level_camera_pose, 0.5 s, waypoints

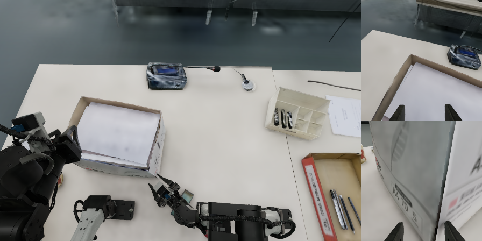R -102 768 59, -73 13 67, 67 -4 74, 45. L -311 468 162, -14 45 88, 97 -10 20, 43. Camera 835, 0 92 38, 100 0 0
R474692265427513567567496574045 L422617291486545588597490520043

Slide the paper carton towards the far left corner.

R475688271432507573573498568046 L412620294460548578588498547043
